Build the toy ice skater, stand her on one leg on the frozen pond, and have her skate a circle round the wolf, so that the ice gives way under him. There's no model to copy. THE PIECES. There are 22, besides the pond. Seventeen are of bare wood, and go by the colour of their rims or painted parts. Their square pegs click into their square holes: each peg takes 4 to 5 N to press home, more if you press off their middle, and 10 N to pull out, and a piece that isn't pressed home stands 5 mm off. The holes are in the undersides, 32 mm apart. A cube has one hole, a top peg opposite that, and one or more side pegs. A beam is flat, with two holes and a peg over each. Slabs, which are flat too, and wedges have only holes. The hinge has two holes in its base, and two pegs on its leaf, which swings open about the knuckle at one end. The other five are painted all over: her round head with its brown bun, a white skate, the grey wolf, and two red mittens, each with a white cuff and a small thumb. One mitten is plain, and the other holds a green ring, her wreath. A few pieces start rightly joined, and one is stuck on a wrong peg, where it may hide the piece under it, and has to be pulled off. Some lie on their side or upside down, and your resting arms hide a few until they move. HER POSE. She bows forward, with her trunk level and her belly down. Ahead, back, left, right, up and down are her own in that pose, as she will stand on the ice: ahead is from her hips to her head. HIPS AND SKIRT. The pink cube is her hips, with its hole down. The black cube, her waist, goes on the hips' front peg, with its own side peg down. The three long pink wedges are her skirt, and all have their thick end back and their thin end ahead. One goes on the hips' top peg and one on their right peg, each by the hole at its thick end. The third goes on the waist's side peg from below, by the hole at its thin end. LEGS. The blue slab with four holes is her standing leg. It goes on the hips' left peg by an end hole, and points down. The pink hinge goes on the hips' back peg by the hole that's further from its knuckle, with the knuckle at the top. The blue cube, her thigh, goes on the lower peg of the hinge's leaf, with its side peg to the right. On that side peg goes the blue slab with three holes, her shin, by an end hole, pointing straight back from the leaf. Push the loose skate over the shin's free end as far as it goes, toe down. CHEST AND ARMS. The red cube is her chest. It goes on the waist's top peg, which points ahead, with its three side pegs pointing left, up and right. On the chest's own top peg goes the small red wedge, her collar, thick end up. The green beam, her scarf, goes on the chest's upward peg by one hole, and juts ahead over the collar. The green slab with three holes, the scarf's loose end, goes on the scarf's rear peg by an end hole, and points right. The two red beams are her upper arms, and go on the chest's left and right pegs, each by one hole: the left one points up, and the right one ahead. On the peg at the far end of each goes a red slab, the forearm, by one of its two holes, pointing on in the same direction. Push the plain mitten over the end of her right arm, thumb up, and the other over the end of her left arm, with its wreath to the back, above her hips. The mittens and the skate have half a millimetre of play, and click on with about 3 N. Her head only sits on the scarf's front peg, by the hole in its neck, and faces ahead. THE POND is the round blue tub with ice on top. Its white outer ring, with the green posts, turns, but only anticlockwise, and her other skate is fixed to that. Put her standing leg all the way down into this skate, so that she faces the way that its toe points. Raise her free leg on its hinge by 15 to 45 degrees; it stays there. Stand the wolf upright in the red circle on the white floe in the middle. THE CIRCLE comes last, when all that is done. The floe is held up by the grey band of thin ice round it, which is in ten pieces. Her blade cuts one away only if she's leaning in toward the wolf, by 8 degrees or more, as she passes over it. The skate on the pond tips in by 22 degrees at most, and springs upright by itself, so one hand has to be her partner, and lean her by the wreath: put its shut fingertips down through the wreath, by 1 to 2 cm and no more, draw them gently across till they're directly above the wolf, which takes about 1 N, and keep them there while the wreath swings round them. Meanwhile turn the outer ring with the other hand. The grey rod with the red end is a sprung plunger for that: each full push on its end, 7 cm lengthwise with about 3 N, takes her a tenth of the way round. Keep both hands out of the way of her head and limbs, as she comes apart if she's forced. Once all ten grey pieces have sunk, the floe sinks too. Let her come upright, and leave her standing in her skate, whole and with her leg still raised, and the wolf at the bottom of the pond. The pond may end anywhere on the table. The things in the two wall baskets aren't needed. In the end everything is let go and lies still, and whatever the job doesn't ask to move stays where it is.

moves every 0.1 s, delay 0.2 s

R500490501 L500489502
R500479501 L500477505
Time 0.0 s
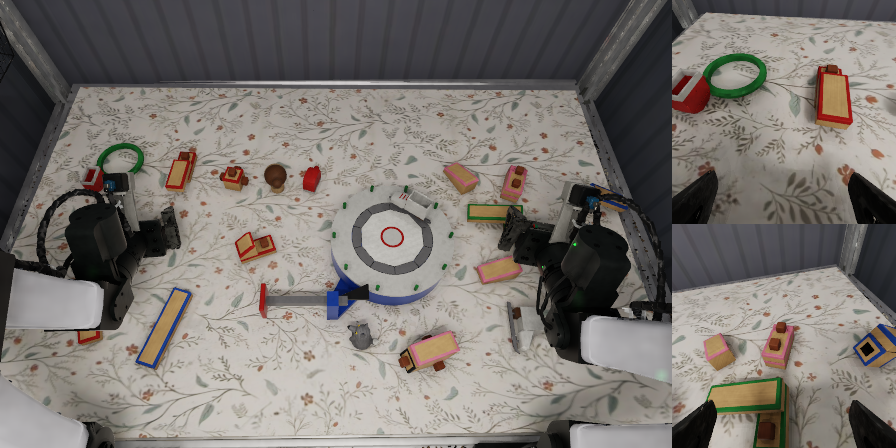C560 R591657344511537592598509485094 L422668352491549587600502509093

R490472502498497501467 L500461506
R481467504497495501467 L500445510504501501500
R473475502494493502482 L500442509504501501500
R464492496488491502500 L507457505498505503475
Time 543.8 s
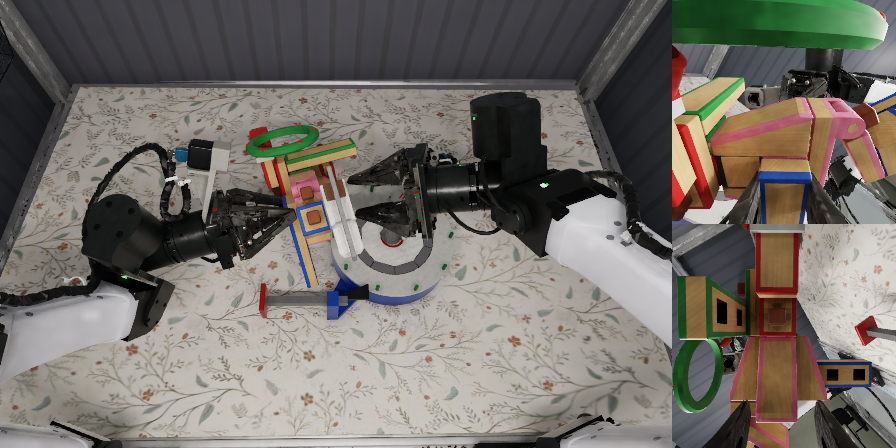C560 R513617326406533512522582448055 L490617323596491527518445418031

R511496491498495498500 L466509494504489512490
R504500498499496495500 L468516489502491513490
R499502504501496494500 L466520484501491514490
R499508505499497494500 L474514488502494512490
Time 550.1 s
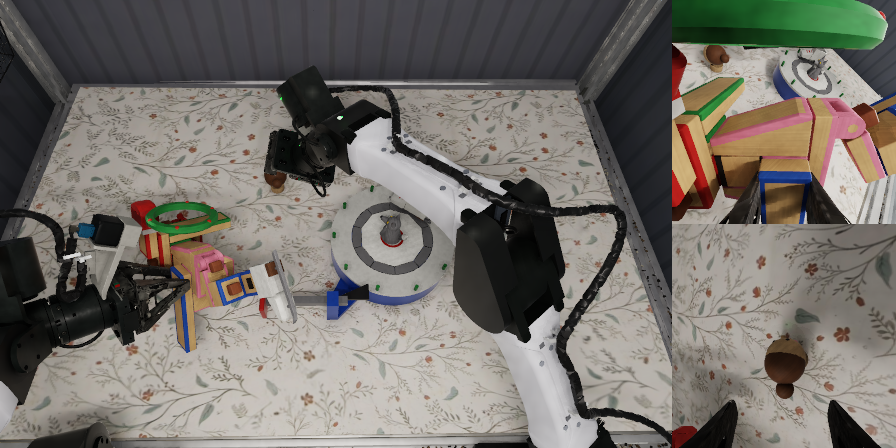C560 R483657367456582536589546504064 L455638308576542550565459436031

R490515507
R489510509
R491506507
R492506506
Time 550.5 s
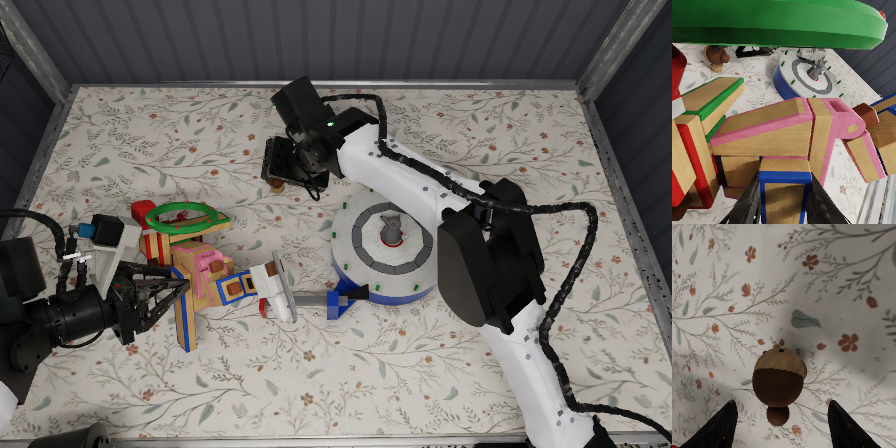C560 R481664368457583534589545503064 L455638308576542550565459436031

R492505506
R492505507501502502500
R492506507501502502500
R493507506
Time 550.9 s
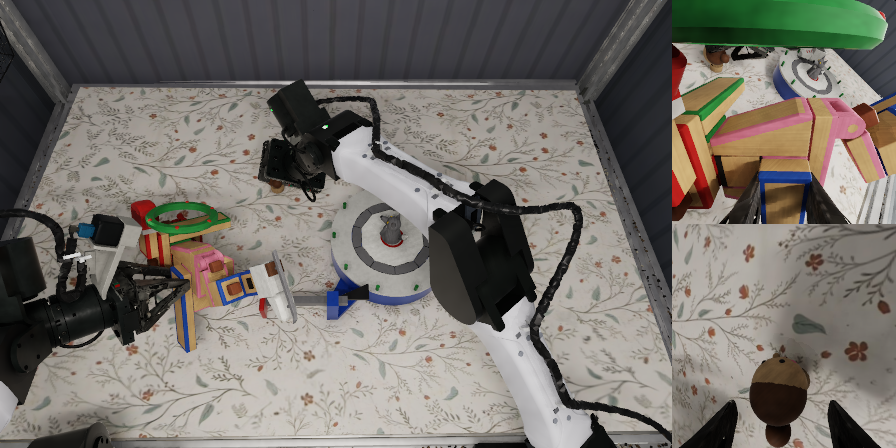C560 R480666369457583535589545504064 L455638308576542550565459436031

R493508505
R494505505
R495503504
R496500503
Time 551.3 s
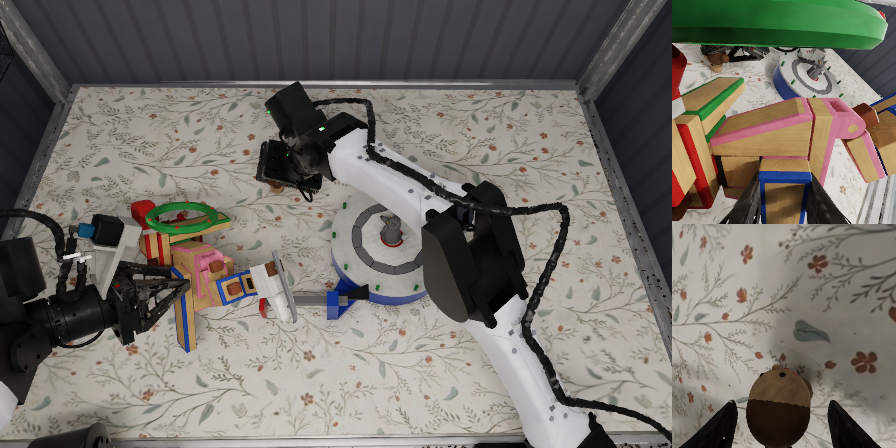C560 R479669370457583534589545503064 L455638308576542550565459436031

R496499502
R497499502
R497499503
R497499503
R497499503
R497499503
R497499503
R497499503
R497499503
R497499502
R497500502
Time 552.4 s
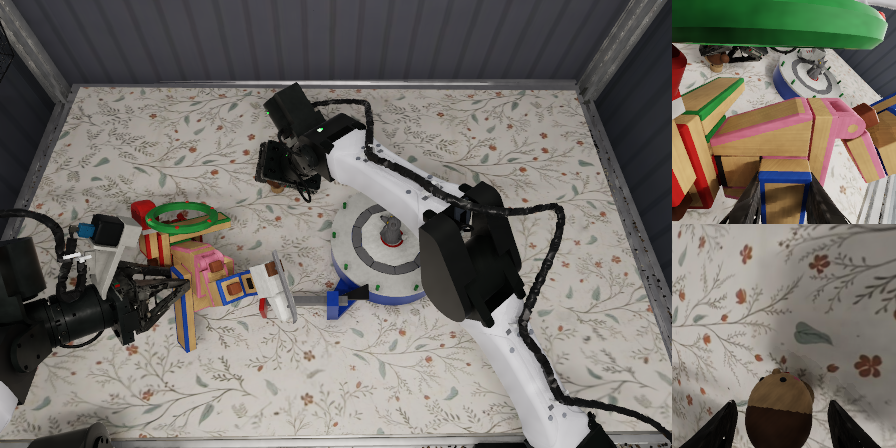C560 R478669371456583535589546503064 L455638308576542550565459436031

R498501501
hold
hold
hold
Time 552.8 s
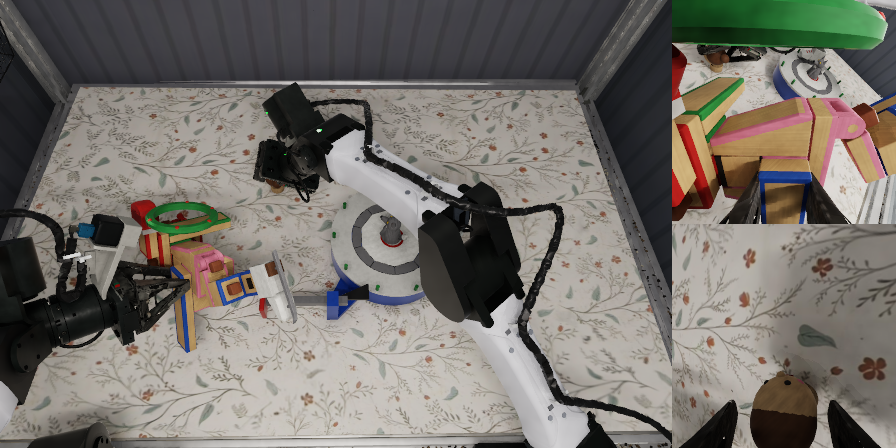C560 R478668371456582536589546502064 L455638308576542550565459436031

hold
R500501500500500500460
R500501500500500500460
R500501500500500500460
R500501500500500500460
R500501500500500500460
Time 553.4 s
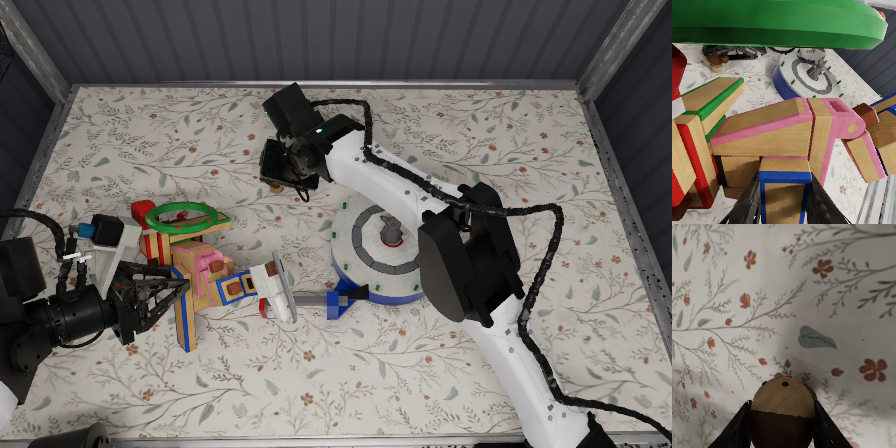C560 R478668371456582536589546502041 L455638308576542550565459436031

R500501500500500500460
R500490500 L506498498503503500490
R500480500501500501490 L512496497505506500490
R501465498502500502490 L519494494508510500490
R503457493 L524493491509512499490
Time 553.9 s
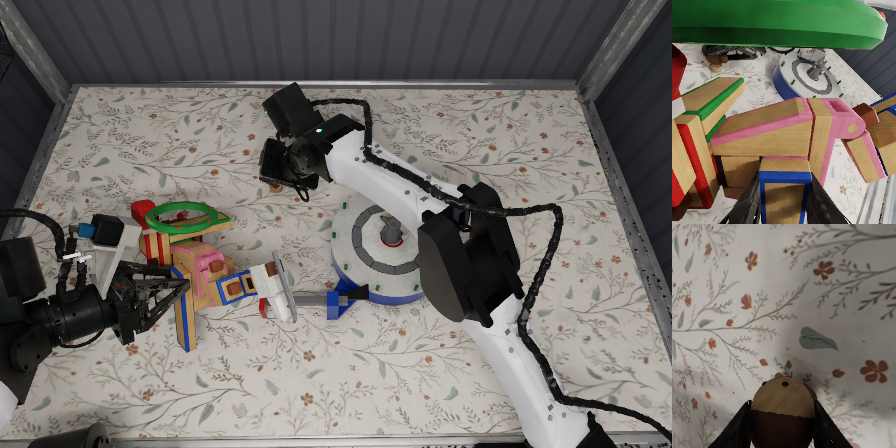C560 R477667372455581537588547503041 L455638308576541550564461434031

R504452491501501501490 L523494490509512499490
R505439487502502503490 L524495488509512498490
R507431481502503504490 L524498486508513497490
R510427478501503504490 L525500484508513497490
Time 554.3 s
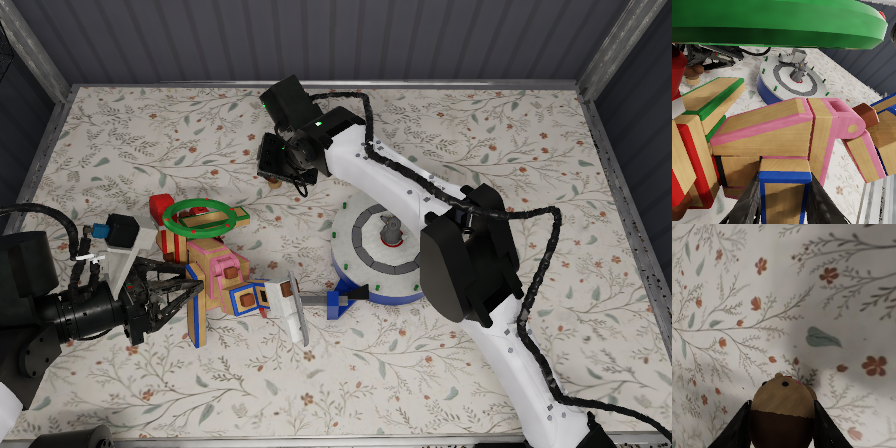C560 R477663371456582536588547502041 L462634306582536544555468423031

R513430473500503503490 L524500482508514497490
R515439471499504502490 L523499481508514497490
R517448468498504501490 L522499481508513497490
R519452466497504501490 L522499480509513497490
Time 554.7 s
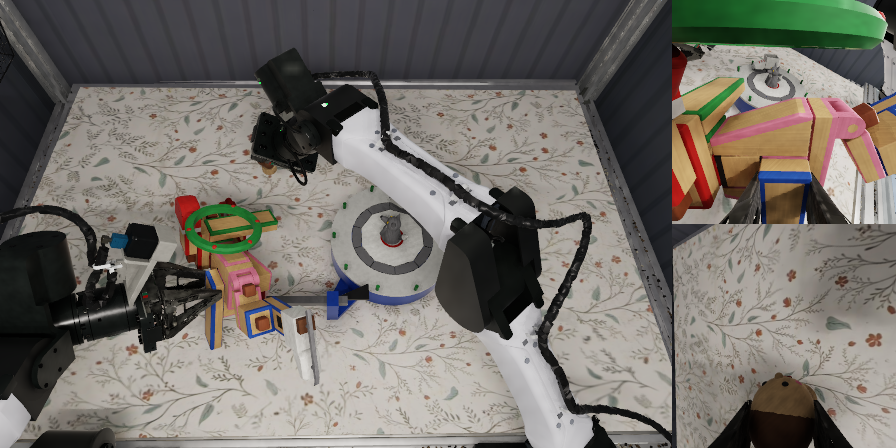C560 R477644366453579540586551501041 L470632302589530534542474413031

R521452465497504501490 L522500479509513497490
R522451466497504501490 L521499479508513497490
R524452465497505501490 L522499482508513496490
R525453464497505501490 L524499485508513496490
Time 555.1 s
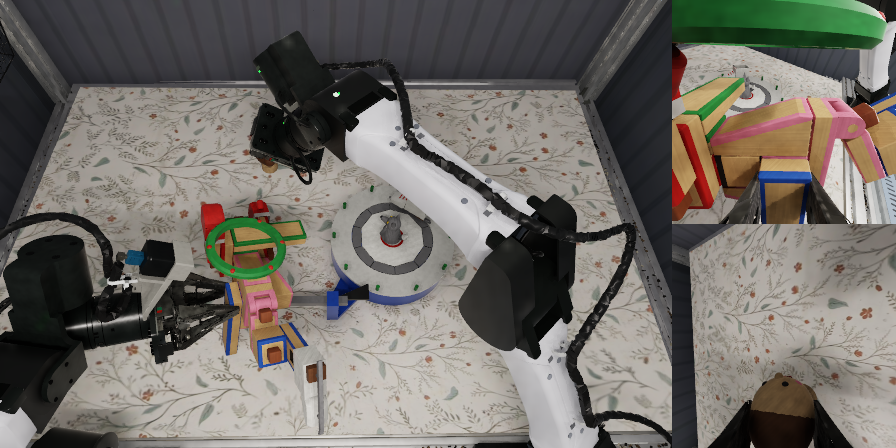C560 R480633358453579539585552497041 L477629296594525523528482406031

R526457463497505501490 L524500488507512496490
R527459462497504501490 L528500494506511497490
R529461461497504501490 L531500499506509496490
R530462461497504501490 L533499503507508496490
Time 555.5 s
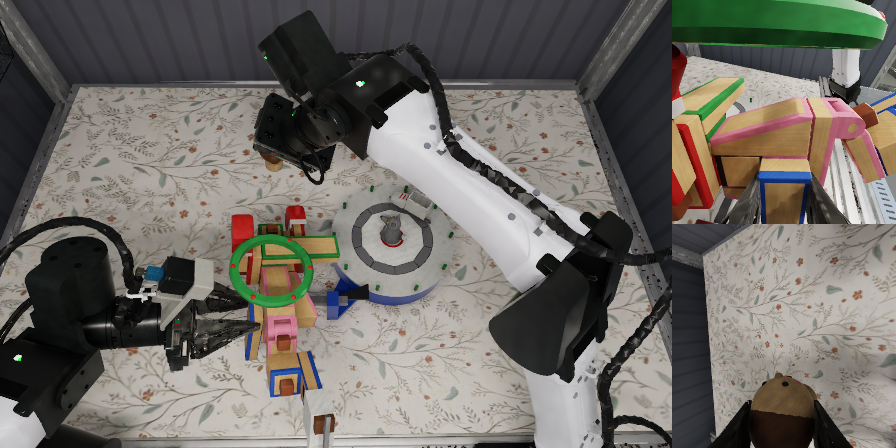C560 R484621349453578540584554493041 L485627291598519509511489401031

R531464461497505501490 L527497506507504496490
R532465460497505501490 L522495509507500496490
R533468460497505500490 L519492510508498496490
R534471459497505500490 L513492511507496497490
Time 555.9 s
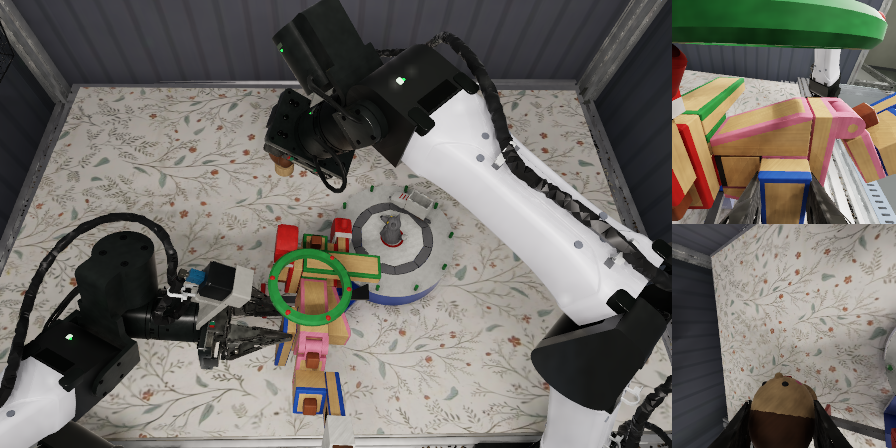C560 R490611339452578541582556489041 L494628288599516495497491400031

R536473459497505500490 L507493512505495498490
R536477461497505500490 L503492512505493498490
R529483470498504500490 L502493512504493498490
R525494473498503500490 L502495511503493499490
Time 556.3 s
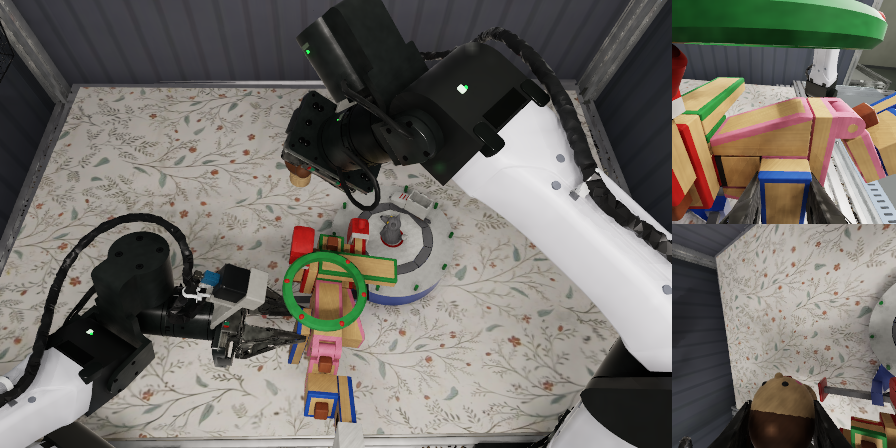C560 R497602329452577541580558485041 L497627288599514493494494400031

R522504475497503499490 L501497511503493500490
R521508477497503499490 L501498510502493500490
R517501481 L501498510502493500490
R514495487501502502490 L501498510502493500490
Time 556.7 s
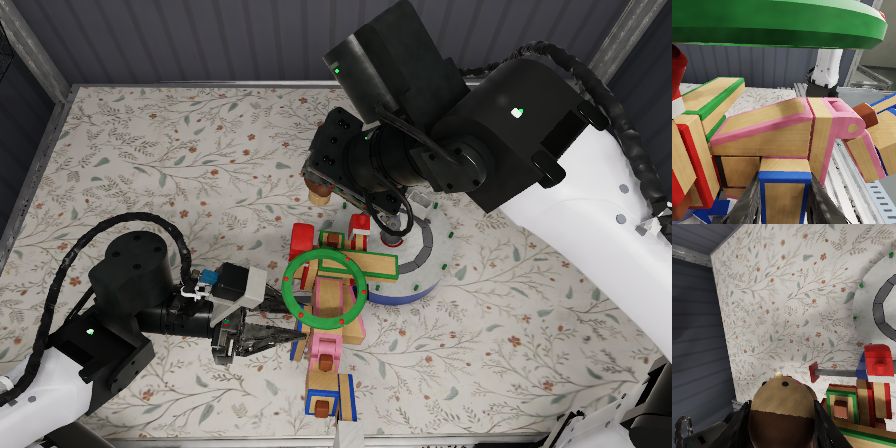C560 R502603322454580539581556481041 L497627288599514493494495400031

R510496491502501502490 L501498510502493500490
R507499495503501502490 L501498510502493500490
R506503495 L501498509502494500490
R505502496 L501498508502495500490
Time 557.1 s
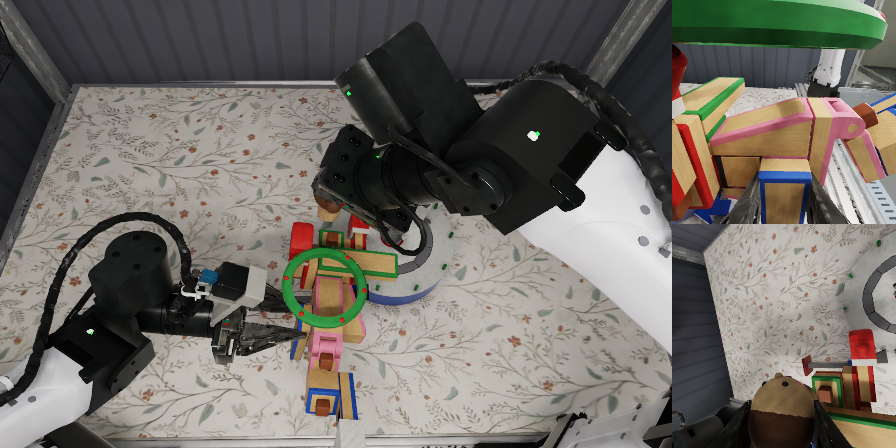C560 R504604319454580539580556480041 L497626289599514494495495400031

R505500496502501502490 L501498508502495500490
R505498496503501503490 L501498507502495500490
R506496496503501502490 L501498507502495500490
R506493496503500502490 L501498507502495500490
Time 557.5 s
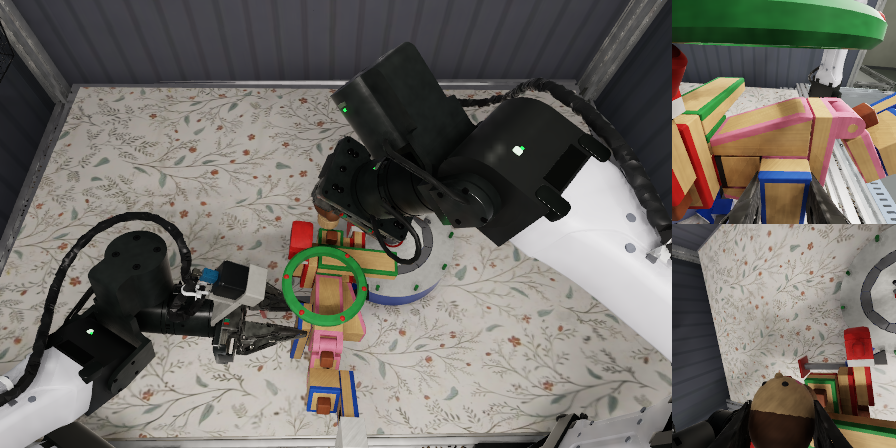C560 R503608319455580539580556479041 L497627289599514495495495400031

R506491497503500502490 L501498507502495500490
R506491497 L501498507502495500490
R507492496 L500498506502496500490
R507492496 L500498504501497499490
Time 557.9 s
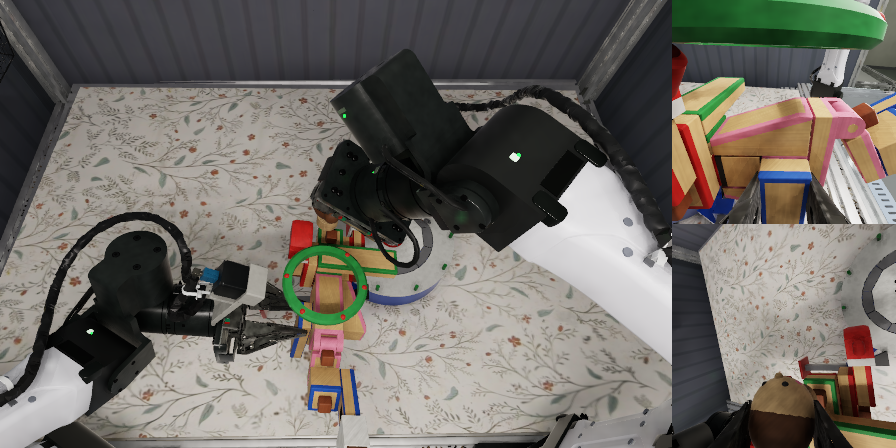C560 R503608319454579540580556480041 L497627290599514497497495400031

R507492496 L500498502
R507492496 L500498501
R507492496
R507492496
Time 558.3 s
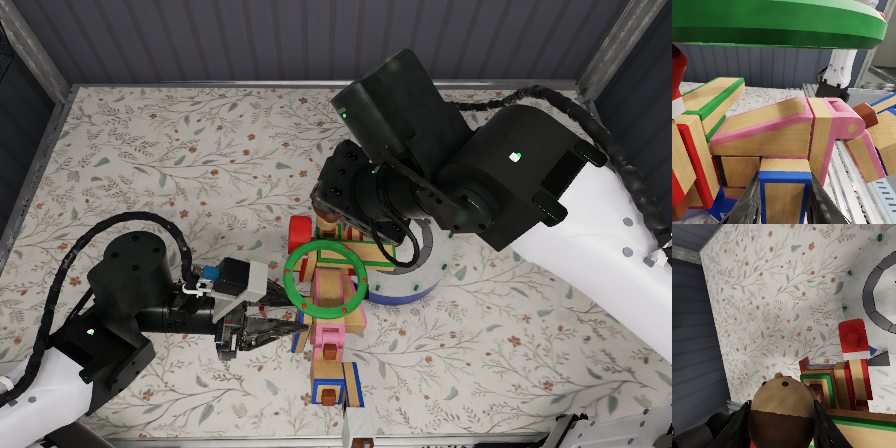C560 R503608319454579540580556480041 L498626291599514499500496400031

R507493496
R505497498
R502501499 L499502499
R501504500 L499502499
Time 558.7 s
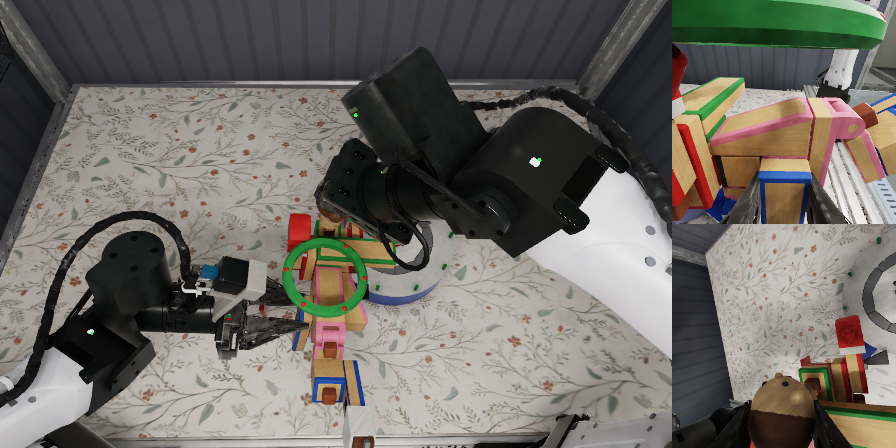C560 R505605318452577542579559481041 L498626291599513499500497400031

R501504501 L499502499
R500503501 L499503499
R500503501 L499502499
R500503501 L499502499
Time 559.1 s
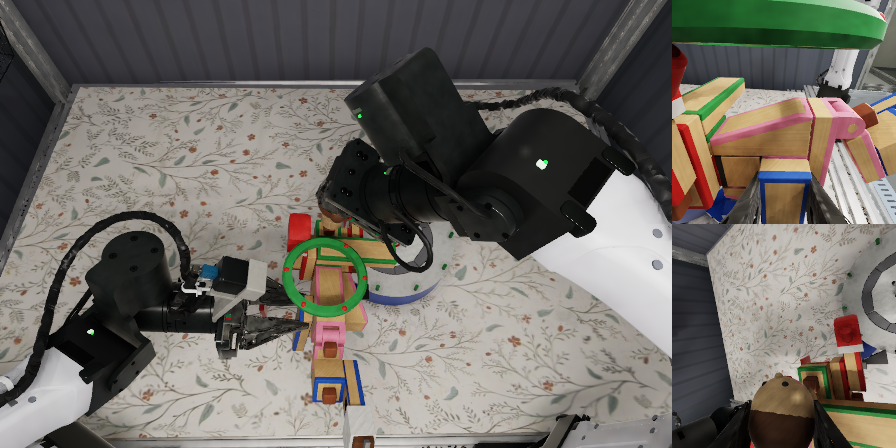C560 R505606318453578542579558481041 L498625291599513499500497400031

R500503501 L499502499
R500503501 L499502499
R500503501 L499502499
R500503501 L499502499
R500503501 L500502499
R500503501 L500502499
R500503501 L500503499
R500504501 L499502499
R500506501 L499502499
R499507502500500500490 L499503499
R499506502 L500503499
R499504502501500502490 L500503499
R499502502 L500503499
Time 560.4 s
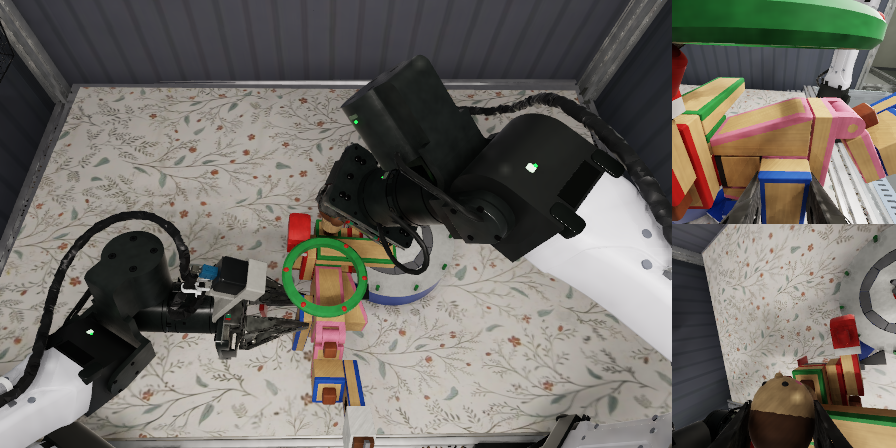C560 R505608318454579541580557480041 L498625291599513499500497400031

L500503499
R499496501 L500503499
R500496500 L500503499
R500496500 L500503499
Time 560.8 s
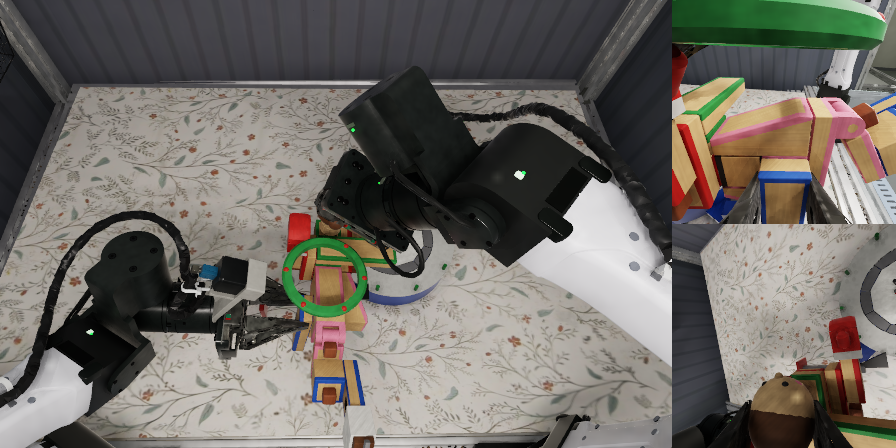C560 R504610318453578541579558480041 L498625291599513499500496400031

R501496500 L500503500
R501496500 L500502500
R501496500
R501496499
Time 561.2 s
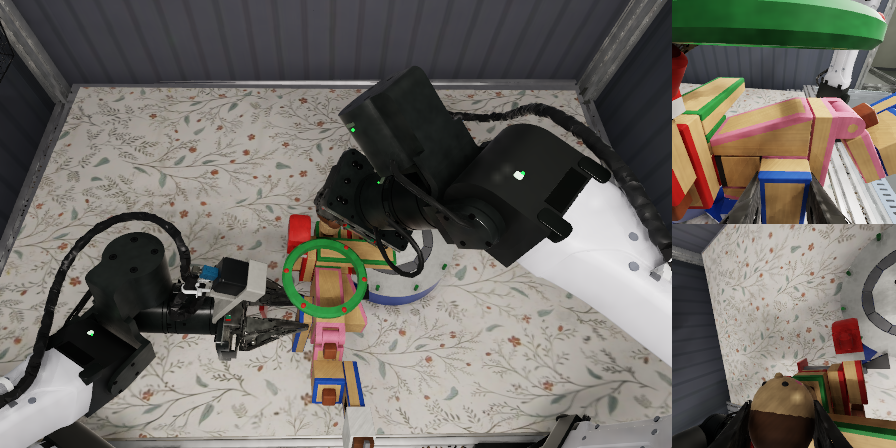C560 R504610318453578542579558481041 L498626291599513499500496400031

R501496499
R501496500
R501496500
R501496500
R501496499
R501496499
R501496499
R501496500
R501496500
R500497499
R500497499
R500497499
R501497499
R500497499
R500497499
R501498500
R501498500
R500498500
R500498499
R500498499
R500498499
R500498499
R500498499
R500498499
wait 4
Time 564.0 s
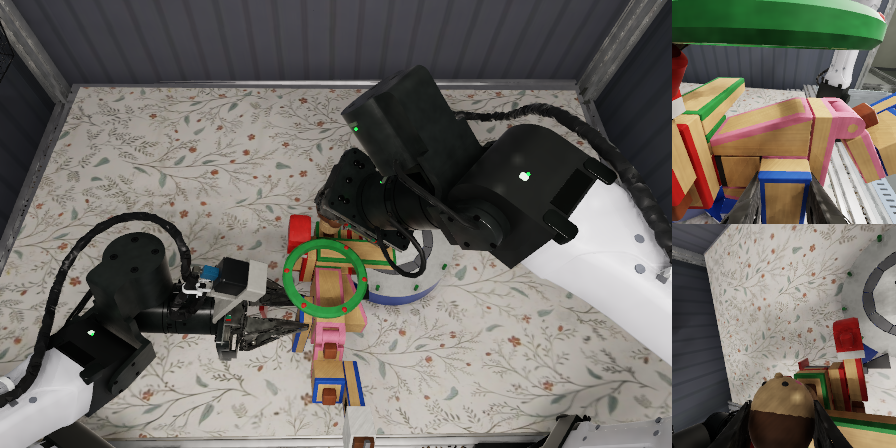C560 R504609318453577542579559481041 L498626291599513499500496400031

R500501500
R500502500
R500504499
R499505499499500501490
R499505500
R498504500
R499502500
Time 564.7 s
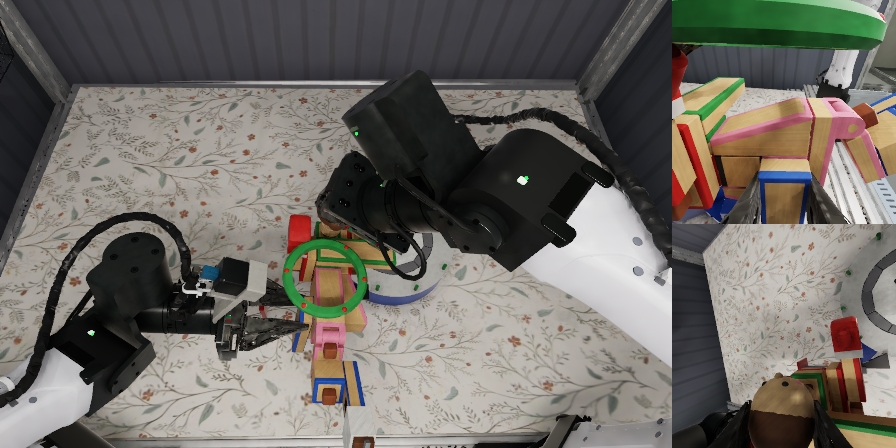C560 R504611318452578541579559481041 L498626291599513499500496400031

hold
hold
hold
hold
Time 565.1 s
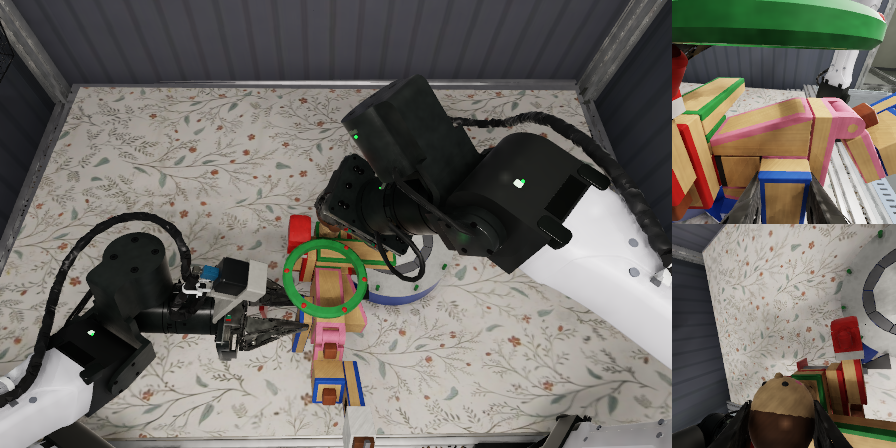C560 R504611318452577541578559481041 L498626291599513499500496400031

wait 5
R501504501499502500490 L500498499501501500490
R502507501499502499490 L500497499502501500490
R502508501 L500495499503501499490
R502509500498501497490 L500493499505501499490
R502510500497500497490 L501490500506501498490
R502511499496500496490 L501489500507501497490
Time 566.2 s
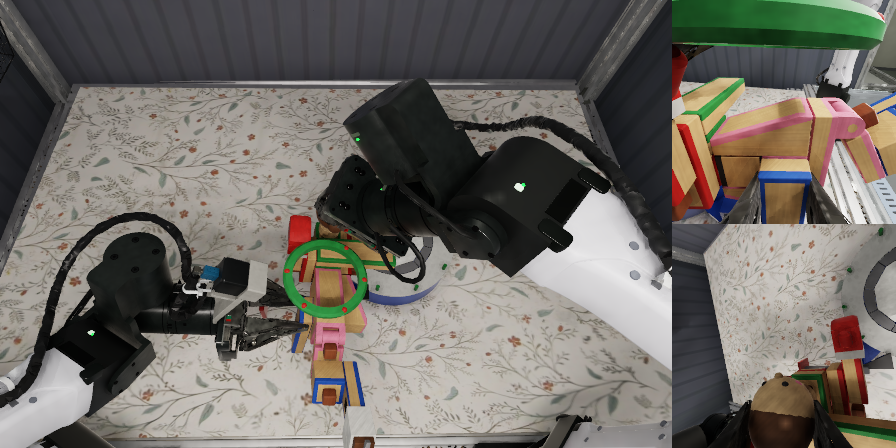C560 R504612318451577542577560480041 L498626291599514499500496400031

R502512499496500496490 L501489500506501497490
R502512499497500496490 L501489500505501498490
R502513499497500496490 L500491499504501498490
R502514499497500496490 L500492499503501499490
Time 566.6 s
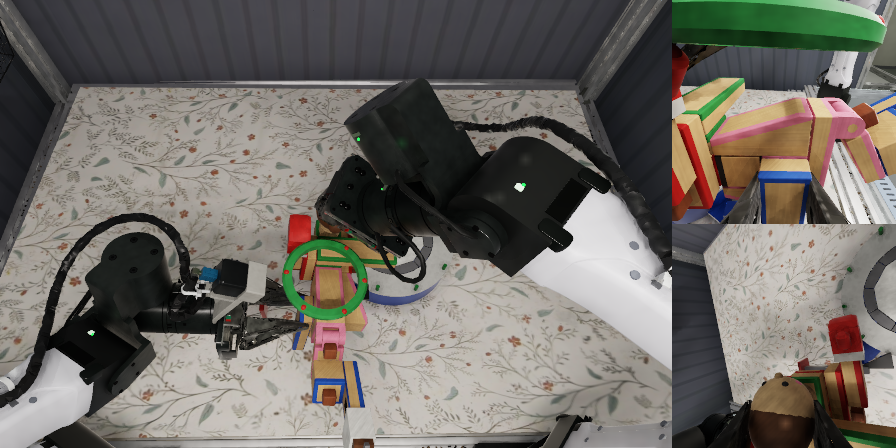C560 R504612318451577541577560480041 L498626291599513500500499400031

R502514499497500496490 L500492499503501499490
R502513499497500496490 L500492499503501498490
R501510500498500497490 L500494499502501499490
R501507500499501498490 L500496499501501500490
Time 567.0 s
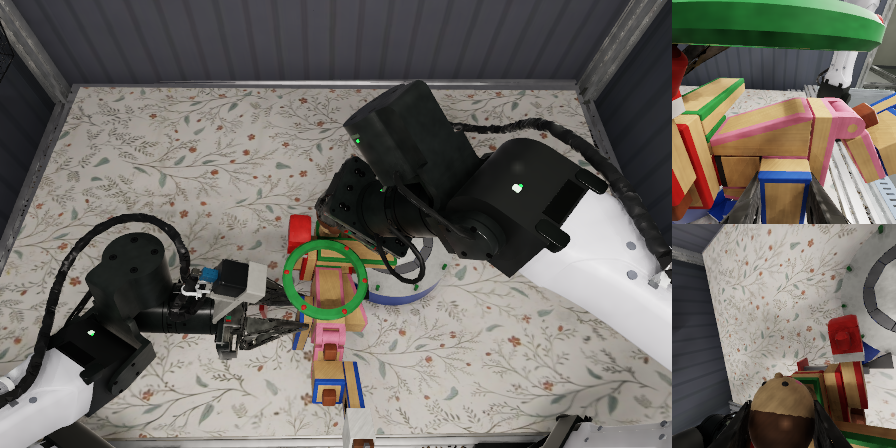C560 R504612318451577541578560480041 L498626291599513499500498400031

R500506501500501498490 L500498499499501500490
R500504501 L499500499498500500490
R500503501
R500503501
R501503501
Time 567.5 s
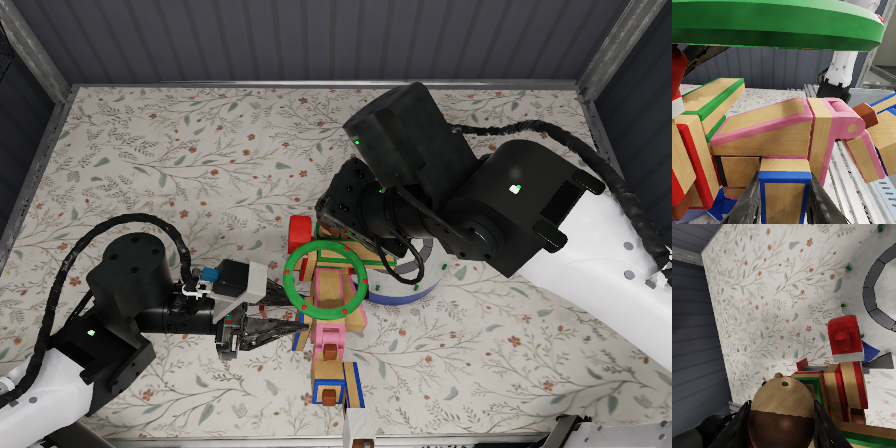C560 R504613318452577541577560479041 L498626291599513499500497400031

R501503502 L500498499
R501503502
R500503501
R500503501
R500503501
R501503501
R501503501
R501503502
R501503502
R501503501
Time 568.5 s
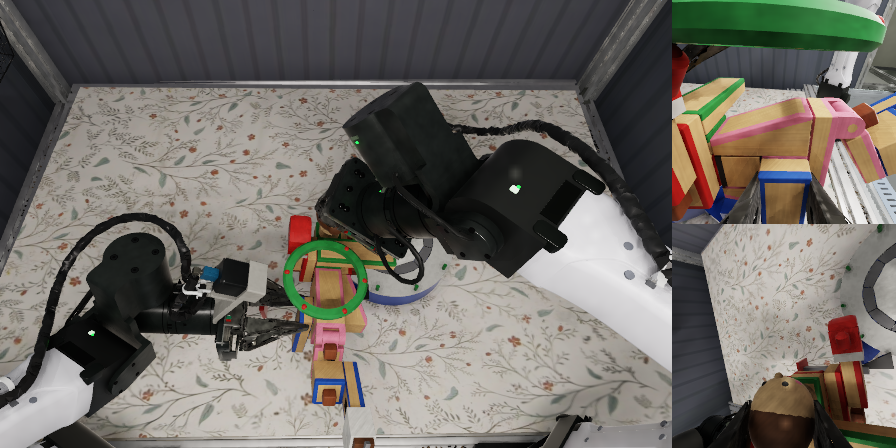C560 R504613318452577541577560479041 L498626291599513499500496400031

R500503501
R500503501
R501503501
R501503502
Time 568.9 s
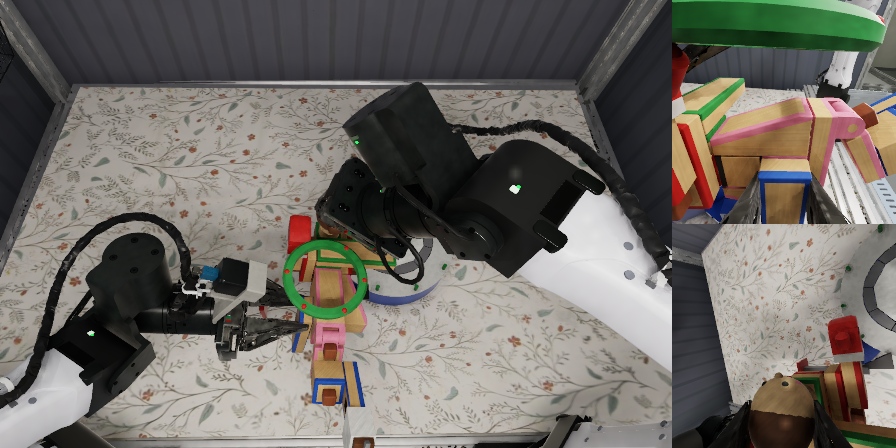C560 R504613318452577541577560479041 L498626291599513499500496400031

R501503502
R501503502
R501503501
R501503501
R501503501
R501503502
R501503502
R501503502
R499503499500499499490 L500500501
R497503496499498500490 L500501502500499501490
R498503497499498500518 L500501502
R498503497499498500518 L500501502
R498503497499498499516 L500501502
R498502497 L500501503
R498502497 L500501503
R498502497 L500501503
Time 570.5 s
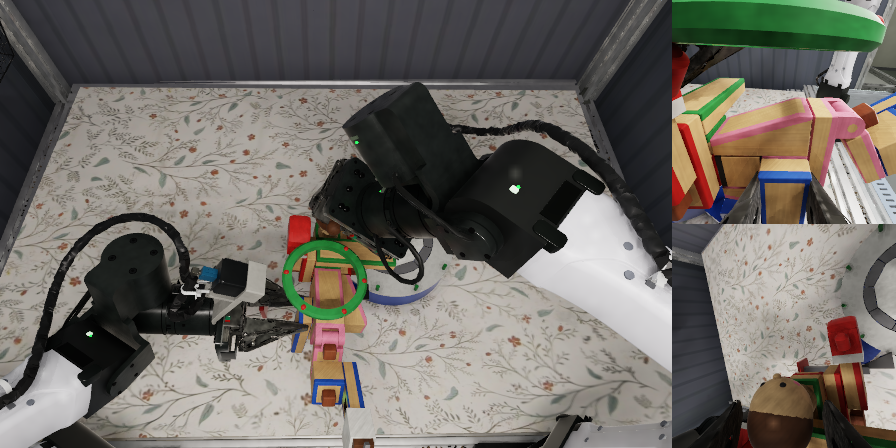C560 R504613318451577541577560479057 L497626291599513499500496400031

R502495494 L500500503
R506488491 L500500503
R510480487 L500500503
R513472485 L500500503
R517470483 L500500503
